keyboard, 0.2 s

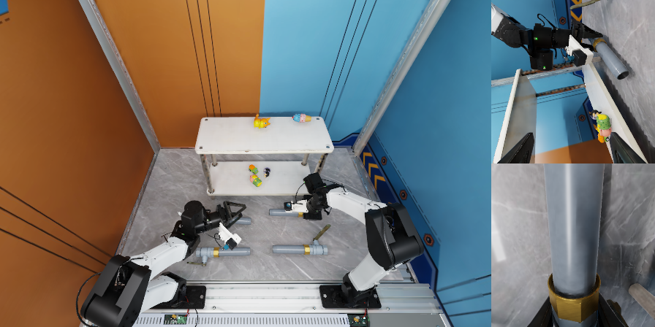R 255 852 437, -10 97 21, 2 -21 98, 41. L -24 716 374, 90 16 40, -20 98 8, 75. Camera 893, -1 76 65, 100 1 0

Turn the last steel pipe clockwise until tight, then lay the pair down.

R> x41
